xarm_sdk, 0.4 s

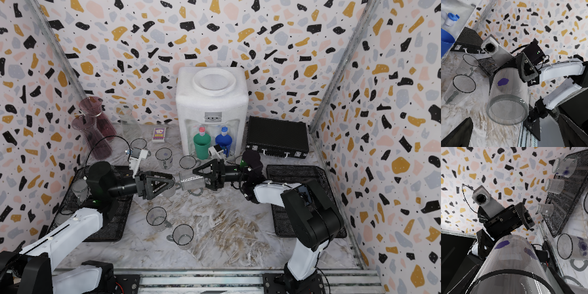R 292 18 229, -8 100 1, 14 2 -99, 71. L 260 108 248, 27 -96 -2, -65 -20 73, 97. Camera -127 -31 872, 65 -3 -76, -1 -100 4
right.set_servo_cartesian([291.5, 18.3, 229.4, -89.3, -8.4, 4.4])
right.set_gripper_position(615)
left.set_servo_cartesian([260.4, 107.6, 248.4, 91.5, -42.8, 14.6])
left.set_gripper_position(838)

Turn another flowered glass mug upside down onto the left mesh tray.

right.set_servo_cartesian([293.1, 16.3, 253.2, -87.1, -13.5, 3.3])
right.set_gripper_position(461)
left.set_servo_cartesian([264.0, 105.5, 251.6, 91.1, -44.2, 15.5])
left.set_gripper_position(846)
